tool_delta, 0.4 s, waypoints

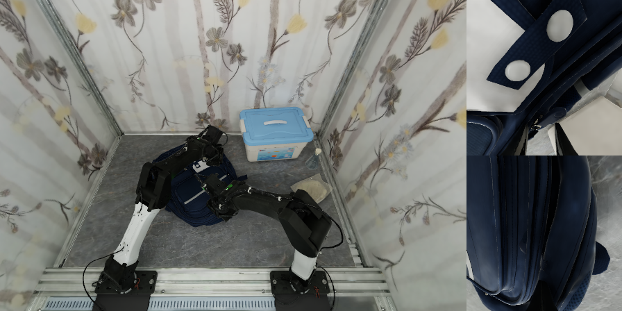R -58 814 375, -25 95 20, 74 32 -60, 0. L -58 826 656, 30 87 40, 8 -44 89, 30. Camera 880, 1 77 63, 100 -1 0

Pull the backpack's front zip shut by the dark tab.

R497514502493499498500 L497502493501499500501
